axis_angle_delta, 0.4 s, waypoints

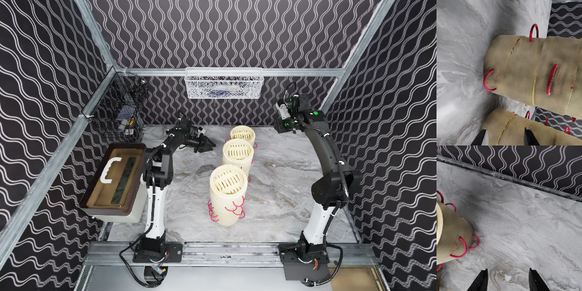R 503 -240 263, 61 14 -78, 27 -96 3, 38. L 496 89 103, 8 -88 -47, 6 -47 88, 33. Camera -115 57 895, 62 0 -79, 0 -100 0

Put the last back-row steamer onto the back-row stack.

right position: -0.2 -0.1 0.6; rotation: 0.20 -0.98 -0.07 1.6; gripper: 4.0
left position: -0.1 0.0 -0.4; rotation: 0.67 0.55 -0.51 0.1; gripper: 3.4
